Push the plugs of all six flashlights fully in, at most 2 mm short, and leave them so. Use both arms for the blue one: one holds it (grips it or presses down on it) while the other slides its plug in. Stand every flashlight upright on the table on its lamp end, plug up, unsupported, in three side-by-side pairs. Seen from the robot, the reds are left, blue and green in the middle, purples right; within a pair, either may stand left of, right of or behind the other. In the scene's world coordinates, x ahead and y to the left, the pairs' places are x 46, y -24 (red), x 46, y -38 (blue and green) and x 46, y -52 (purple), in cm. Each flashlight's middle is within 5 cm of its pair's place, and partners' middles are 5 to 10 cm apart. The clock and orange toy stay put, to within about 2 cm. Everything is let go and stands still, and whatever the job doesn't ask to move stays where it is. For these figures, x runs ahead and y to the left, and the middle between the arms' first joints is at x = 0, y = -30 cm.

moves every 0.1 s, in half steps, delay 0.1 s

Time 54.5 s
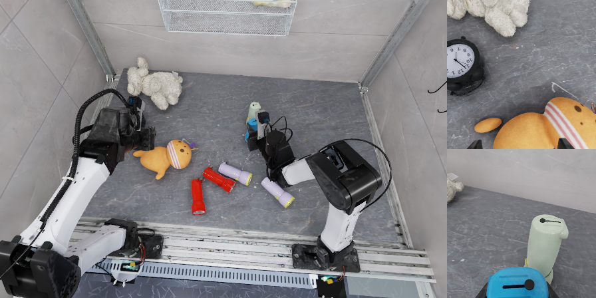C560 R525680387467520592594499534038 L436662365507571570599502488061

R512496497503506503490 L510498499500508500500
R512496497503506503490 L512498499500508500500
R512496497503506503490 L512498499500508498500
R510496498503504503490 L512498499500508498500
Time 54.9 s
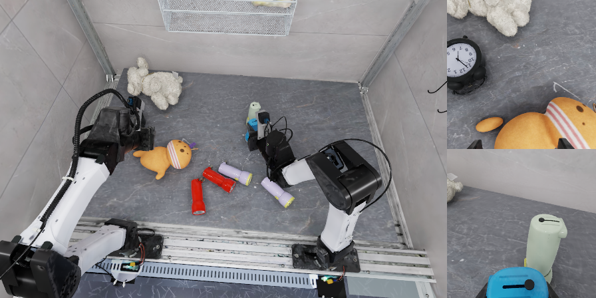C560 R525680387468520593594499533038 L436663365506571570599502489061

R506494500 L514498498500508498500
R504494501 L514498498500508498500
R502496501 L512498499500508498500
R502498501 L514498498500510498500
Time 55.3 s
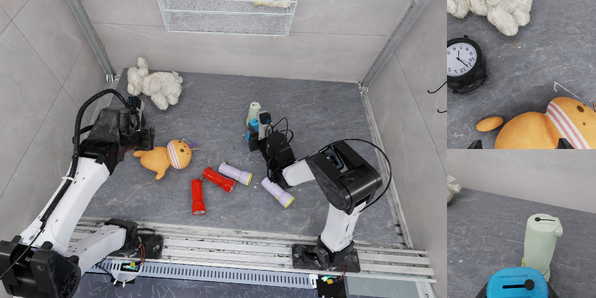C560 R526680387469519593595500532038 L436663365506571570599502489061

L514498498500510498500
L515498500500510498500
L515498500500510498500
R502510500 L515498500500510498500
R502518500 L514498498500510498500
R504520499500502498525 L514496498500510498500
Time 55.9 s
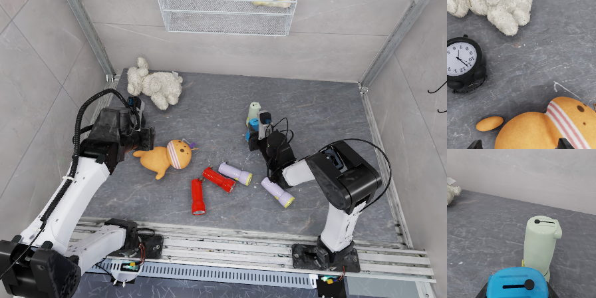C560 R526680387469518593595500532038 L436663365506571570599502489061

R504516499500500498525 L512498499500508498500
R502508500500500498522 L512498499500508500500
R501510498 L512500499500508500500
R506510484493500496500 L512500499500508500500
